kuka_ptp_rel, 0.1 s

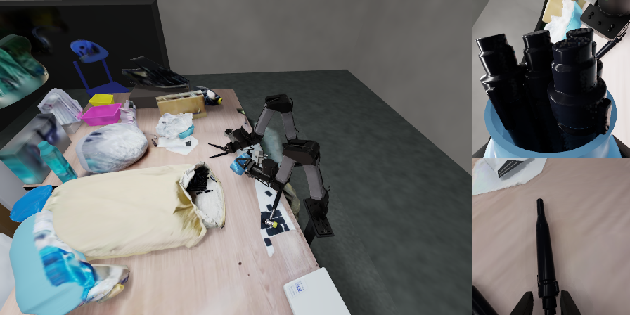R joints -2 109 38 35 22 30, 423 -307 16, 73 -41 -55, -60 -77 -22, 26. L joints -38 115 31 82 4 64, 353 -64 110, 73 -68 -4, -31 -29 -91, 83. Camera 461 783 954, -7 -73 -68, -100 9 0

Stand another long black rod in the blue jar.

R: PTP_REL {A1 -0.11, A2 0.09, A3 -0.09, A4 0.19, A5 -0.17, A6 -0.08}
R: GRIP(22.2)
L: GRIP(41.9)
